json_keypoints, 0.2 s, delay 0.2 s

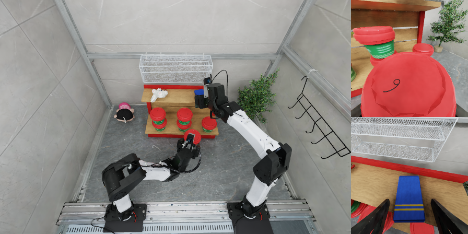R 494 -97 320, 87 18 -46, 21 -98 2, 80. L 316 -34 156, 90 -39 -20, -40 -92 -2, 77. Camera -118 64 879, 64 -1 -77, -1 -100 0
{"right": {"points": [390.2, -117.9, 375.7, 484.0, -48.0, 319.2, 504.7, -145.5, 320.9]}, "left": {"points": [208.1, 12.2, 179.7, 296.9, -78.7, 155.1, 335.6, 10.2, 157.2]}}

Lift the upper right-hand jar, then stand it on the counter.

{"right": {"points": [325.8, -128.4, 398.6, 424.2, -61.5, 346.4, 441.2, -159.9, 347.9]}, "left": {"points": [211.0, 10.8, 180.6, 310.2, -58.6, 157.8, 331.0, -6.6, 159.0]}}
